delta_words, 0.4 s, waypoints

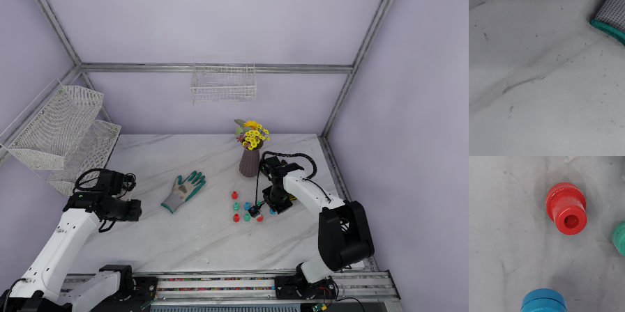R 161 778 385, 0 100 4, -50 -3 87, 17. L -353 725 337, 0 94 33, 100 0 0, 49. Camera 866, 1 77 64, 100 -1 0

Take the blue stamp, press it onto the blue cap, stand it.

R down 3 near 7 tipnear 2 ccw 1 close 17 L tipaway 0 open 1
